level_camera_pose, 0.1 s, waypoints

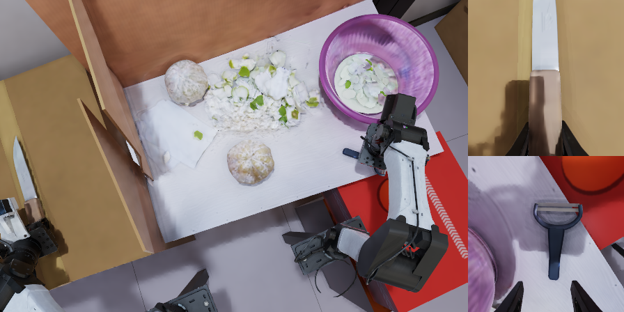R 362 915 200, 15 98 11, -31 15 -94, 51. L -450 826 4, -24 81 54, 92 2 38, 31. Camera 999, 0 98 20, 100 0 0
R590729300515598511469515406051 L387707251476581554592502538031

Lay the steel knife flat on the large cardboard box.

R590730297514599506468510406052 L388710250479583552592498539000
